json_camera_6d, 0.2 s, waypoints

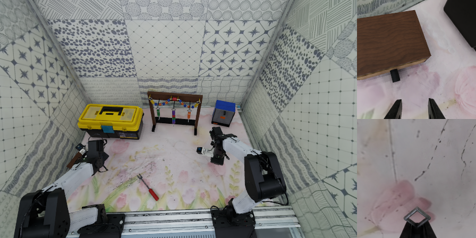R 216 236 886, 5 57 82, 29 -80 53, 12. L -450 219 842, -48 14 86, 56 -71 43, 31. Camera 876, 2 -64 -77
{"right": {"position": [0.216, 0.236, 0.886], "rotation": [-0.956, -0.215, 0.200, 0.290, -0.796, 0.531], "gripper": 0.012}, "left": {"position": [-0.450, 0.219, 0.842], "rotation": [-0.671, -0.693, -0.265, 0.563, -0.708, 0.427], "gripper": 0.031}}

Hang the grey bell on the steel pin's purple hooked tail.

{"right": {"position": [0.181, 0.214, 0.890], "rotation": [-0.900, -0.427, 0.092, 0.425, -0.807, 0.410], "gripper": 0.000}, "left": {"position": [-0.428, 0.202, 0.845], "rotation": [-0.571, -0.785, -0.241, 0.738, -0.620, 0.268], "gripper": 0.032}}
